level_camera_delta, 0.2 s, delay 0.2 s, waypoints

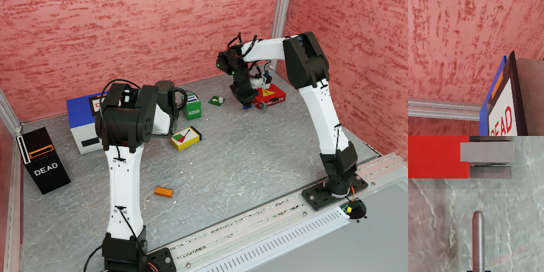R 161 653 903, 24 95 18, 46 5 -89, 12. L -241 536 792, -74 7 67, 13 99 5, 37. Camera 701, -1 67 74, 100 1 0

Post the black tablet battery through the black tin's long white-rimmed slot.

R507520496496501497493 L487542491492491512501
